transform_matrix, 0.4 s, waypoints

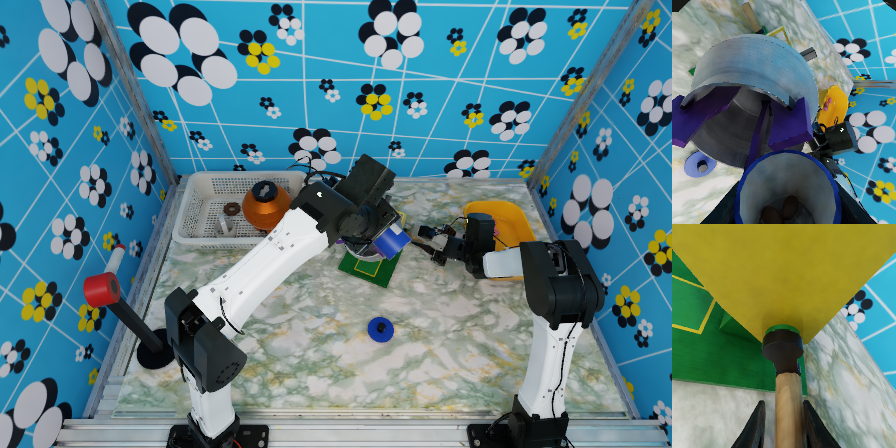R 491 -160 42, 57 71 -41, 80 -37 48, 28. L 345 -13 280, 49 -41 -77, 41 -67 62, 62. Camera -126 86 876, 62 -2 -78, -1 -100 2
right matrix: -0.187 0.798 0.573 0.491 0.604 -0.367 0.708 -0.160 0.775 0.478 -0.413 0.042; gripper: 0.028
left matrix: 0.768 0.407 0.494 0.345 0.618 -0.674 -0.405 -0.013 0.168 0.617 -0.769 0.280; gripper: 0.062

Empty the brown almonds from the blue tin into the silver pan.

right matrix: -0.188 0.798 0.573 0.491 0.604 -0.367 0.708 -0.160 0.775 0.479 -0.413 0.042
left matrix: 0.824 0.493 0.279 0.343 0.542 -0.542 -0.642 -0.012 -0.166 0.680 -0.714 0.299; gripper: 0.051
